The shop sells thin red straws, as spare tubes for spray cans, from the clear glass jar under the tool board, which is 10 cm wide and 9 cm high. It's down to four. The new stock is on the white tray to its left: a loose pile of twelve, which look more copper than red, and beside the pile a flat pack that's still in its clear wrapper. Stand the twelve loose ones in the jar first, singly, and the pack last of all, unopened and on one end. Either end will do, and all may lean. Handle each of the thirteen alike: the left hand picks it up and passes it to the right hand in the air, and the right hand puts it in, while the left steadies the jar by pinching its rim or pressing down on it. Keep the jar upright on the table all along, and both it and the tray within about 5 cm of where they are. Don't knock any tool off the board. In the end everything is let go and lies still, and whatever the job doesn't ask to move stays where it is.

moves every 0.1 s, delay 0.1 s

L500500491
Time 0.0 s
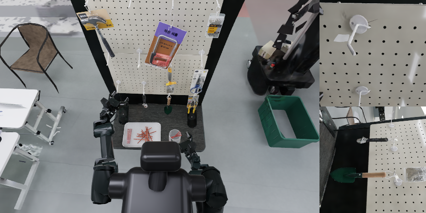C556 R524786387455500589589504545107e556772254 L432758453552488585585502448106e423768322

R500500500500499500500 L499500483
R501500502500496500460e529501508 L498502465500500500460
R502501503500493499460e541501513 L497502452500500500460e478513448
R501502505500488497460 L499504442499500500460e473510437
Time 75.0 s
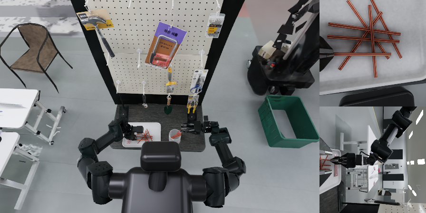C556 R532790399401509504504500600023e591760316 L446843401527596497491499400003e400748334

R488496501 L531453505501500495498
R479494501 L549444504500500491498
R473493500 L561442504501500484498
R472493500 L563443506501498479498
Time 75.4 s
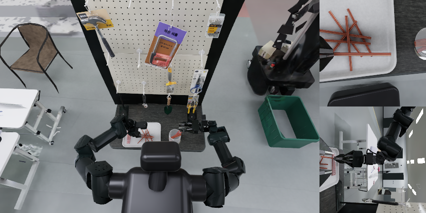C556 R528789400401509505505500600023e591760316 L456828400533594495492498400003e397745335

R473493500 L560447506500497478498
R474492500 L558450505500498478498
R482494500 L538467504500499484498
R490497499 L520482503500499491498e507508498
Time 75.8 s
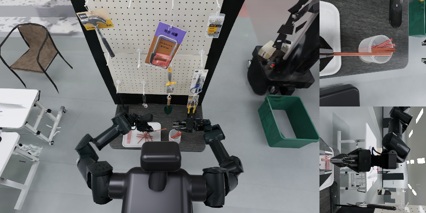C556 R517785401401509505505500600023e589761316 L483805402562579496495499400003e399746336

R496500499 L506493503500499497498e504506498
R497500499 L503496502
R498501499 L501497502
R498501499 L501498501
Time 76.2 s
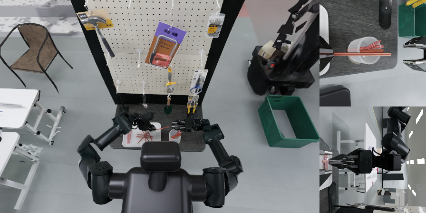C556 R516785401401509505505500600023e589761317 L486803402566575496496499400003e401748335

R498501499 L500498501
R498501499 L500498502
L500498502
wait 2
R495502500
R491505500
R485509500
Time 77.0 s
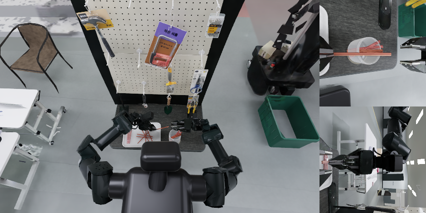C556 R514786400401509504504500600023e588762317 L486802402566575497496499400003e401748335

R482512501
R484511501
R488508501
R494504501500501500477
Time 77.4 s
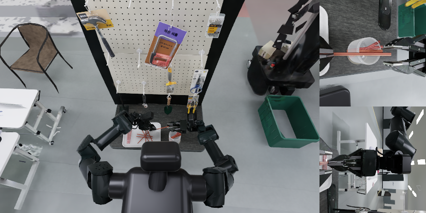C556 R508789401401509504504500600023e583763318 L486802402566575497496500400003e401748335

R498502500500500501477
R501502500500500500487
R500502500
L501500500500500499522
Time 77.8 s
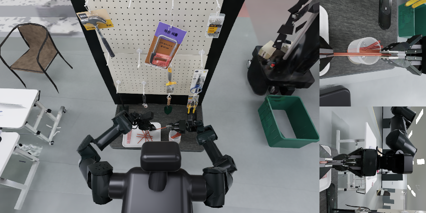C556 R507790401400509504504499600003e582764319 L486802402566575497496499400003e401748335

L501499500500500499522
L498498499500500500516
R501501500 L496498499
R510501501499500495498 L498497498
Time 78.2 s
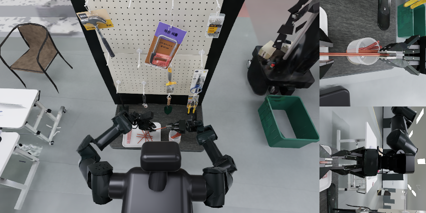C556 R506790401401509505505499600003e583764319 L486802403566575497495500400023e401748335

R519502502499500491498 L501497498
R530501504501499485498 L521507492500500499500
R537502504500499480498 L540517488500500498500
R541500506500499479498 L554525479499501497500
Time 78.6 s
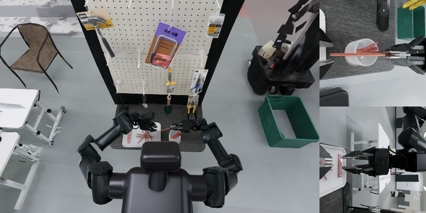C556 R516793401404526504504501600003e590760318 L491802402567575498497501400023e403749335

R539500505501499479498 L555528479499501497500
R534501504500499482498 L555529479498501497500
R530500504500499484498 L555528479498501497500
R517500502500499491498 L540521484
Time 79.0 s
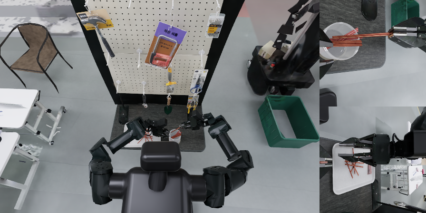C556 R532794403415553503503500600003e599751319 L513812395570572498496501400023e416756336

R505497501 L525514488
L510507495
L503503496
L499503499
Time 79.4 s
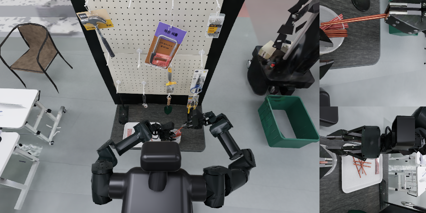C556 R535794403418557502503500600003e601749320 L523816392571571497495500400023e423759336

L499503499
L499502499
L500502498
L500502498
hold
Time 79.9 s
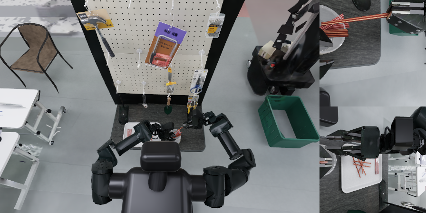C556 R535794403418557502503500600003e601749320 L522817392570571497496500400023e423759336

hold
hold
L503507500
L506513500
L507519498
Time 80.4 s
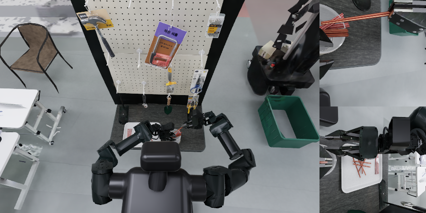C556 R535794404418557502503500600003e601749320 L523819392571571497495500400023e424760335

L508522499
L504515499500500500477
L501506499500500500477
R500505500 L500501500500499500487
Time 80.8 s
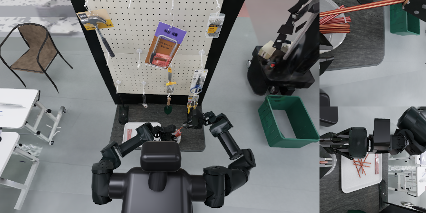C556 R535794404418557502503500600003e601749320 L525825391571571497495500400008e428761335

R500510500
R497521500 Le498496504
R495530499 Le498495505
R491537499 L498501501
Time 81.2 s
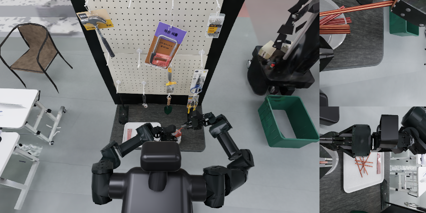C556 R535797404418557502502499600003e600750320 L526825391571570497496500400003e428761335

R488540499 L498501501
R486534499 L498501501
R487527499 L499501501
R490518500
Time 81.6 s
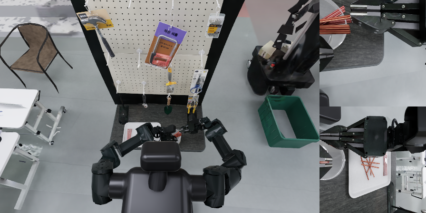C556 R530813404418557502502500600003e592755322 L526825391571571497496500400003e428760336

R492512500
R496505501500500499522
R498502501500500499522
R498500501501500500517 Le498496504
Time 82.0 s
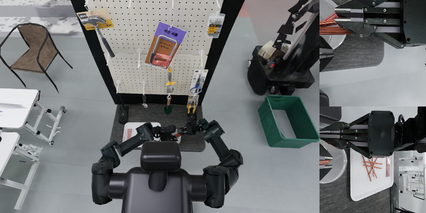C556 R528817404418557502502500600014e589757323 L526825391571571497496500400003e428760336

R498500500501500500505 Le498496504
hold
hold
hold
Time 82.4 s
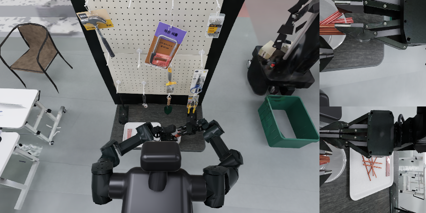C556 R528817404418557502502500600024e589757323 L526825391571571497496500400003e427759337

R503497500 L499501500500500500521
R506493500 L499500500500500500521
R510485500500501503500 L499493499499500500516
R511479499500501505500 L500485499
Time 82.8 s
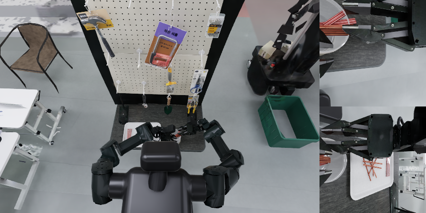C556 R529816404418558502502500600024e590756323 L525826392570571498496500400019e427759337

R509474497500500511500 L495477500
R504470495501500517500 L489472501
R504472494501502519500 L467479500501498500500
R503472494501502520500 L448488498501495500500
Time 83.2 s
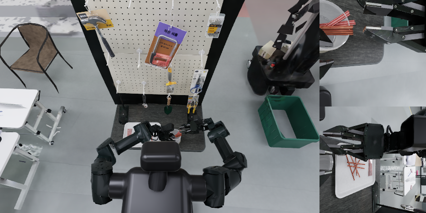C556 R531804402408540503503500600024e593757320 L520818390570572497497499400023e419757336

R503472494501501520500 L432497495500482505491
R502473494500501519500 L428499492499470509490
R502481497500501513500 L429496488497464510493
R501489498501501508500 L429497488495460511500
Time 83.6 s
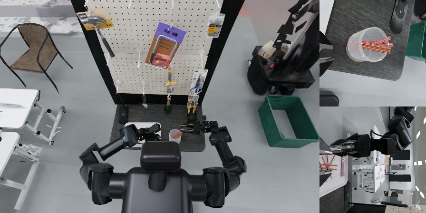C556 R532792399401514504504500600024e592759316 L492818390559579518530500405015e402757324

R501494500501501504500 L442498490494458510500
L454499490492457508500
L480510492490457504500
L497522496489456503500
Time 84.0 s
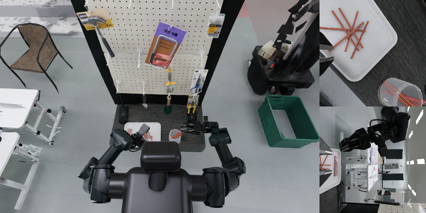C556 R532790399401509505505500600024e591760316 L468819386527589538579503438014e408768309

L501532498486454503500e577523488
L501538497484450502500e584518487
L503538494486459500500e563511489
L506534490488473498500e534504493
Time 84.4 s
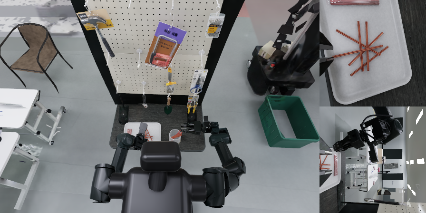C556 R532790399401509505505499600024e591760316 L466828387503594535599502486014e429776304

L505517494495490498500
L501502501
L502498501
L501498502e493499503
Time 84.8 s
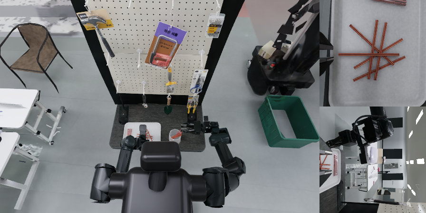C556 R532790399400509505505499600024e591760316 L467835385499596527600500502014e436777302

L501498502e493499503
L500499502
L502498502
L502498502
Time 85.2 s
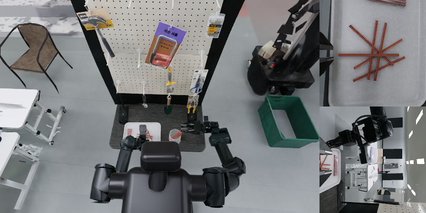C556 R532790399400509505505499600024e591760316 L466835385499596528600501502014e435777303

L501499501
hold
hold
hold
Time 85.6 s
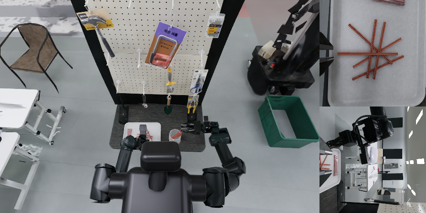C556 R532790399400509505505499600024e591760316 L467835385500596528600500502014e435777303

hold
L500503505
L500506509
L499511516
L499515519e483492524
L499516515e480492522
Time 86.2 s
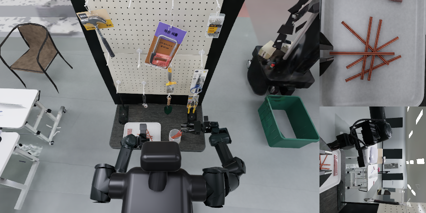C556 R532790399400509505505499600024e591760316 L467838390500596528600499503014e433776307

L496518510
L499514504
L500509501
L500504500500500500486e490496506
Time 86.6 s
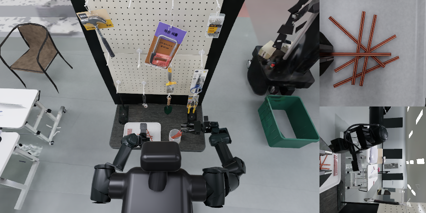C556 R532790399400509505505499600024e591760316 L467844393500596528600500502014e428773312

L500503499499500500486e488496506
L497503499499501502494
L498502499
L498502499
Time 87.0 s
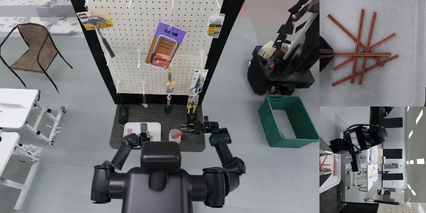C556 R532790399400509505505499600024e591760316 L467844393500596528600500502003e426772314

L498502498
L498502498
L498502498
L499502498
L499502498
L499496498
L499490499
L504474501
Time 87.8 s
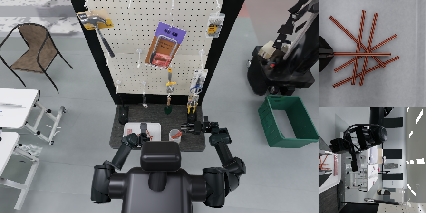C556 R532790399400509505505499600024e591760316 L466844393498596527600501502003e426772314

L509460502e497499503
L525442503503503498497e503498508
L532429504504506499498
L541426506507519497498
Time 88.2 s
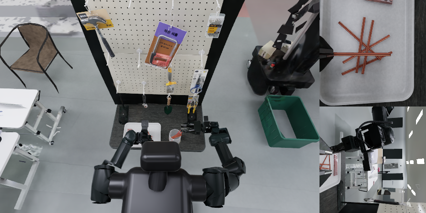C556 R532790399400509505505499600024e591760316 L471827391498596526600502499003e425771316

L540430506510530496498e481478538
L524453510513538496498e463470539
L511474513514543496498
R492498500 L501487514512543495497
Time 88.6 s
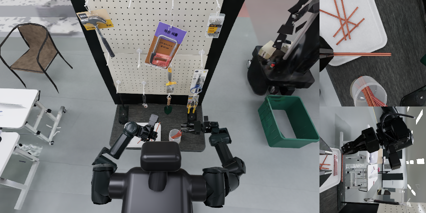C556 R532790399400509505505499600024e591760316 L485806392520592534589498455003e419764327

R485495501 L503490515511546492498e432438529
R478493501 L502493515511548491498e431430527
R485496500 L497494510509546493498e440436522
R483495500 L495495508509552492498e449439517
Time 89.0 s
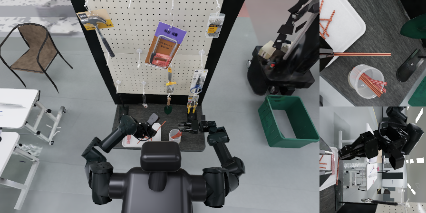C556 R528789400401509506506500600024e591761315 L487804397537586534571497430003e407754333

R488497501 L493496501506544494498e464453511
R483494500 L491498500505548494498e476462510
R478493502 L491500504504548493498e493476512
R478493501 L492502506502534495498
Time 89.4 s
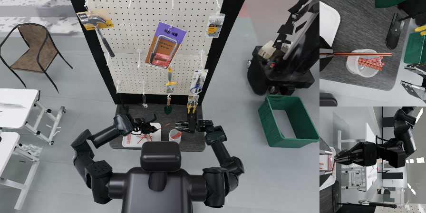C556 R522787400401509506506500600024e590761316 L488802400560578517529499404003e395740337

R484494500 L493503506501519498498
R492497500 L501499504500508499498
R496499500 L504497502
L504496500
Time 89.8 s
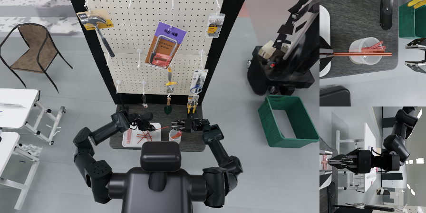C556 R516785400400508505505500600024e588762316 L485804402566575497496499400003e397737341

L504496499
L504497499
L504497499
L503497499
L502498500
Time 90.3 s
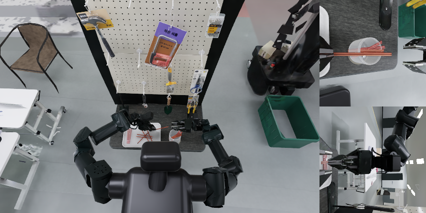C556 R516785400400509505505499600024e588762316 L486803402566575497496500400003e397737341

hold
hold
hold
hold
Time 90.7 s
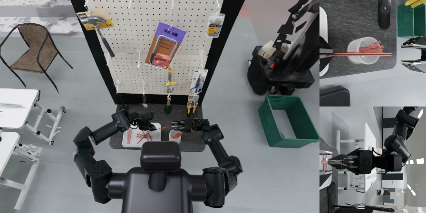C556 R515785400400509505505499600024e588762317 L486803402566575497495500400003e397737341

R496502500
R492505500
R485508500
R482510501
R484509501
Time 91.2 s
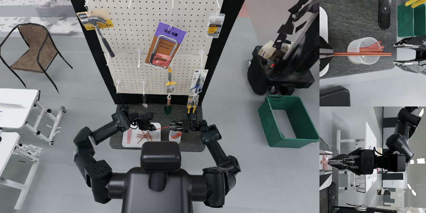C556 R511787401401509505505499600024e586763317 L486803402566575497495500400003e397737341

R488507501
R494504501499500500476
R497501500499499500476
R500500500500500500486
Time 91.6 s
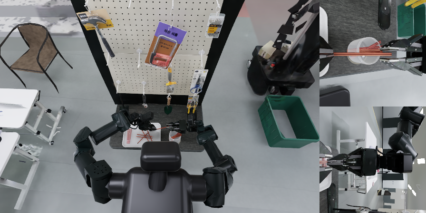C556 R507790401401509505505500600009e582764319 L486803402566575497495500400003e397736341

hold
L500500499500500500522
L500499499500500500522
L499498499500500500516
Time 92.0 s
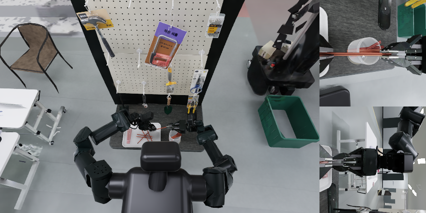C556 R507790401401509505505500600003e582764319 L486803402566575497495500400013e397736341

L496497500
R509501501500500495498 L498496500
R518502501500499490498 L500496499
R530503502500499484498 L521506493500499498500
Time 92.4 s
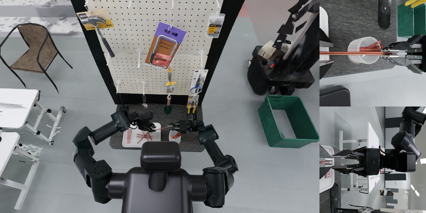C556 R509791401401514504505500600003e585762318 L486802402566575496495500400023e397737341

R537504502500499480498 L540516489
R541503503500499479498 L554524480499501497500
R539502503500499479498 L555527480499501497500
R535502502500499481498 L555528480
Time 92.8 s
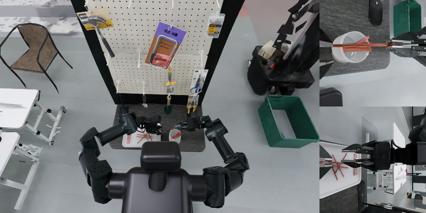C556 R525793402409541503504500600003e596755318 L502807398569573498496501400023e405742343

R531502501500499483498 L555527480499500498500
R517501500499499490498 L540520485e530520497
R505499500500499497498 L524515489e519514496
L510507496
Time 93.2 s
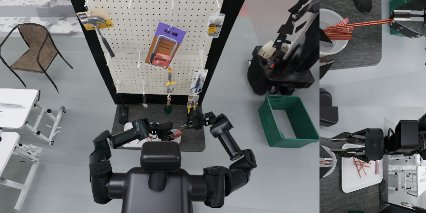C556 R535794403418557503503500600003e602749319 L521816392570571497496501400023e418749343

L503502498
hold
hold
hold
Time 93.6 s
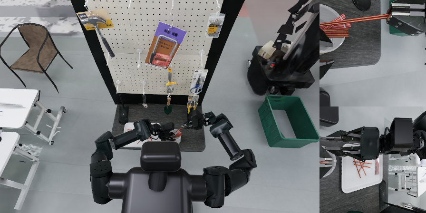C556 R535794402418557502503500600003e602749319 L522817391570571497496500400023e420751343

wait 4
L503507500
L506514500
L508520499
L508523498
L505516498499501500477
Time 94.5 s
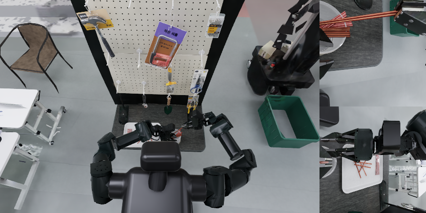C556 R535794402418558502503500600003e602749319 L524822392570571498496501400023e423752343

L502507497499501499477
R500505500 L501502499500500499487
R500510500 L500502499
R496520500
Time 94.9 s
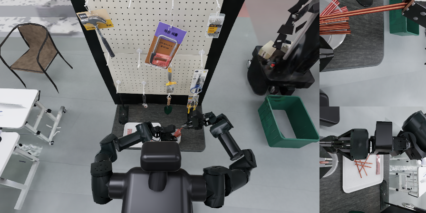C556 R536795403418558502502499600003e601749319 L525825391571570497496500400003e425753342

R494529499
R490537498
R488540499
R486534499
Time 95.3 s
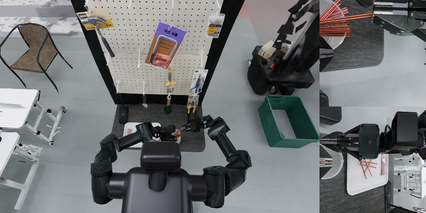C556 R533807403418558502502499600003e597753320 L525825391571570497496500400003e425754342

R487527499
R490518500
R492512500
R496505501500501500522
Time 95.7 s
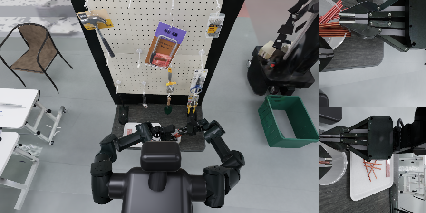C556 R529816402418558502502500600003e591756322 L525825391571570497496500400003e425754342

R497502500500500500522
R498500500500500501517
R498500500500500501505
hold
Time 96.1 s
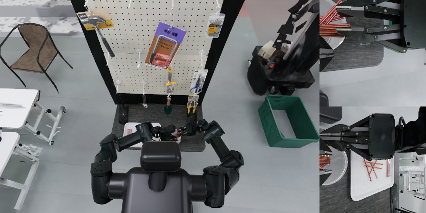C556 R528817403418558502503500600024e590757322 L525825391571570497496500400003e425754342

hold
R502496500 L499501500500500501521
R505493500 L499501500500500501521
R510485500500500502500 L499493500500500500517
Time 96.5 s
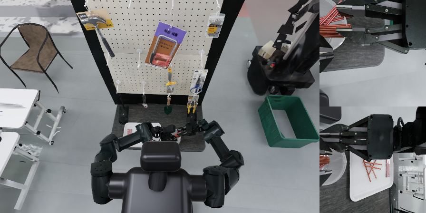C556 R528817402418557502502500600024e590757322 L525826391571571497496500400013e425753342

R511480499500500505500 L498485501500500500505
R509474498501501511500 L495477502
R505471496501501517500 L493471504
R504471495500501520500 L476478505502501500500
